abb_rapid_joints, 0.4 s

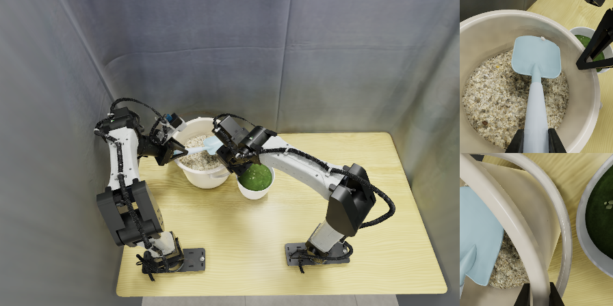R joints 46 93 79 -52 0 91, 264 48 173, 29 30 -91, -65 -64 -41, 15. L joints 17 89 76 -76 50 72, 296 183 214, 23 -73 -65, -86 -46 21, 21. Camera -151 44 941, 51 -1 -86, -5 -100 -1
T_ROB_R: MoveAbsJ [46.4,92.6,79.0,-52.2,0.1,91.4], vmax, fine, tool0;
T_ROB_R: g_MoveTo 15.2;
T_ROB_L: MoveAbsJ [16.6,88.8,76.3,-76.3,50.0,72.5], vmax, fine, tool0;
T_ROB_L: g_MoveTo 21.1;

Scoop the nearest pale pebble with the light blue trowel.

T_ROB_R: g_MoveTo 10.9;
T_ROB_L: MoveAbsJ [16.7,88.9,76.2,-76.2,47.9,72.8], vmax, fine, tool0;
T_ROB_L: g_MoveTo 0.0;
